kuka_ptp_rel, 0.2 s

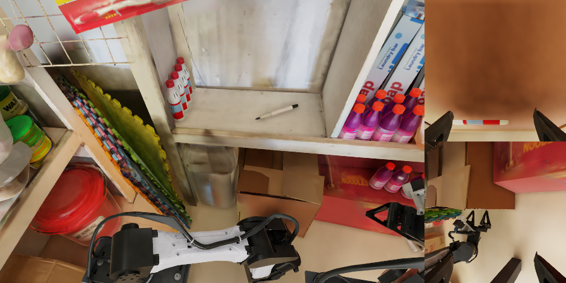R joints -50 127 44 -17 -40 -45, 236 -340 379, 42 51 -75, -1 -82 -57, 89. L joints -68 206 104 62 -61 -36, 283 -71 134, 95 -2 -30, -2 -100 0, 91. Camera -85 1 1038, 63 19 -75, 18 -98 -10

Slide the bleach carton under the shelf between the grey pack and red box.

R: GRIP(90.1)
L: PTP_REL {A1 1.72, A2 0.08, A3 1.42, A4 0.30, A5 1.23, A6 1.70}
L: GRIP(91.5)
